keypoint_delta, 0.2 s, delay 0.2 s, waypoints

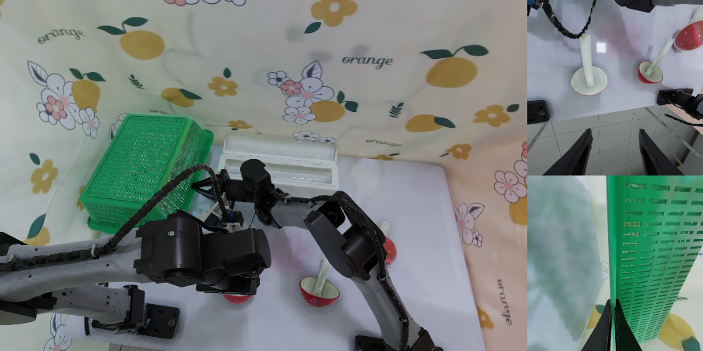R -179 759 424, -97 14 18, -14 -99 5, 5. L -42 649 153, 29 95 7, 95 -28 -9, 56. Camera 864, 0 86 52, 100 0 0

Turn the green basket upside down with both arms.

R500551497504513495503524494 L488489514470517500475497505
